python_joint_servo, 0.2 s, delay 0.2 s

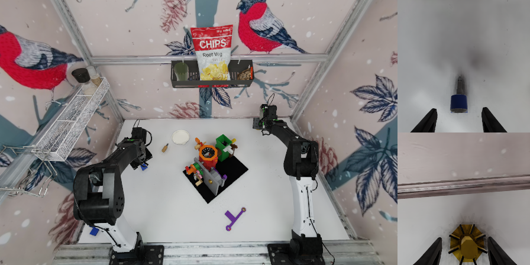R joints 0 147 123 -19 4 3, 664 -320 43, 72 -6 -69, -9 -100 0, 55. L joints 2 102 69 -37 -15 -39, 390 364 63, 30 27 -92, 68 -73 1, 53. Camera -51 62 798, 65 0 -76, -1 -100 -1
right.servo_j([-0.006, 2.557, 2.142, -0.336, 0.071, 0.044])
right.gripper.move(0.055)
left.servo_j([0.029, 1.787, 1.208, -0.654, -0.257, -0.683])
left.gripper.move(0.053)

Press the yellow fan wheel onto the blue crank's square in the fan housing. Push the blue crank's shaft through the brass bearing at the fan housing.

right.servo_j([-0.010, 2.557, 2.136, -0.346, 0.056, 0.031])
right.gripper.move(0.056)
left.servo_j([0.031, 1.820, 1.191, -0.625, -0.248, -0.676])
